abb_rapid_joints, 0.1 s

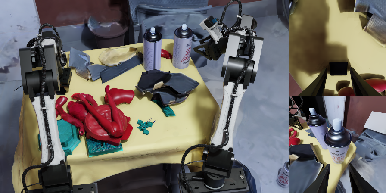R joints -23 124 90 -25 -59 -55, 503 -284 125, 57 70 -44, 77 -64 -2, 44. L joints 3 127 93 -47 2 13, 452 246 16, 15 -3 -99, -18 -98 0, 54. Camera -576 51 1125, 65 -8 -76, -12 -99 0
T_ROB_R: MoveAbsJ [-22.6,124.0,89.8,-25.4,-59.4,-54.5], vmax, fine, tool0;
T_ROB_R: g_MoveTo 44.1;
T_ROB_L: MoveAbsJ [2.8,127.0,93.1,-47.4,2.3,13.3], vmax, fine, tool0;
T_ROB_L: g_MoveTo 54.5;

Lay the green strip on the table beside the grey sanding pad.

T_ROB_R: g_MoveTo 44.4;
T_ROB_L: MoveAbsJ [1.8,120.9,92.3,-51.2,2.0,11.4], vmax, fine, tool0;
T_ROB_L: g_MoveTo 54.7;
